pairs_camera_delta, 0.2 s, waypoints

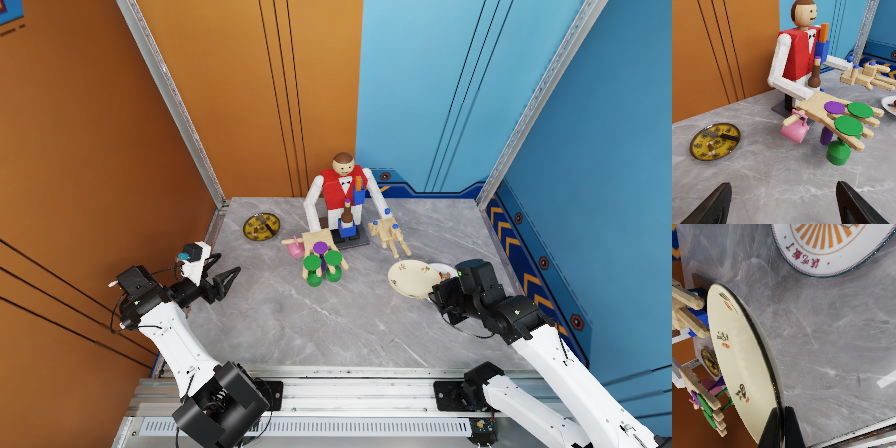R 261 194 745, -31 10 95, 32 95 0, 4. L -279 102 702, 55 -46 70, 82 44 -37, 71. Camera 885, -1 -64 -77

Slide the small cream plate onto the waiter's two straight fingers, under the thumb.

R: position x=-3 y=-22 z=-3 rotation rx=+4.1 ry=-1.3 rz=+0.4 grip=-4 | L: rotation rx=-0.1 ry=+0.1 rz=-0.1 grip=-1
